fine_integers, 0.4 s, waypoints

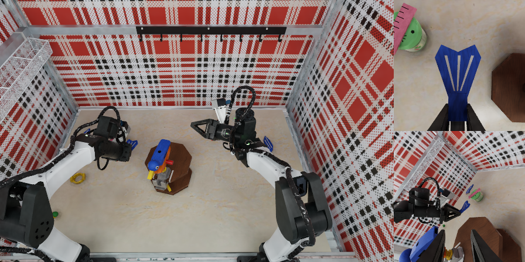R 404 -66 267, 40 91 -11, 56 -34 -76, 32. L 382 210 123, 46 -13 -88, -18 -98 5, 19. Camera -124 -61 876, 64 -1 -77, -1 -100 1
40356,-6642,26733,-17356,-2549,-8264,3217,38245,21005,12260,29474,-2561,7344,1912

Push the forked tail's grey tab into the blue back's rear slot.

46164,-6030,26260,-18056,1744,-4133,3256,45945,12504,19265,27702,-4291,7619,0
